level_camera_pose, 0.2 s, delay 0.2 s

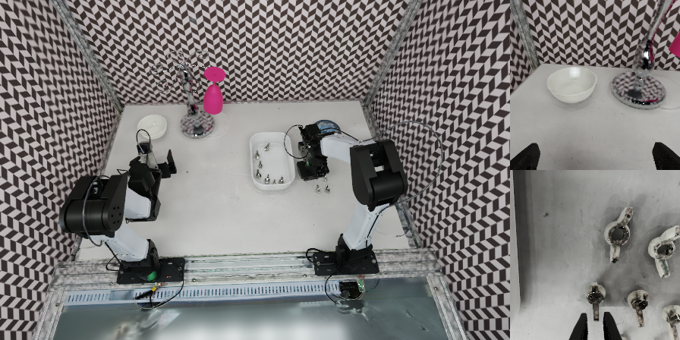R 210 865 507, -2 100 9, 97 0 25, 15. L -341 769 543, -10 19 98, 99 -3 11, 91. Camera 891, 1 85 53, 100 -1 0
R552716377498600509597500525015 L415692386490519598599497511091

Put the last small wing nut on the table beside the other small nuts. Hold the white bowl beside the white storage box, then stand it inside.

R553713377497600509597500525014 L413692387488524596599493514091
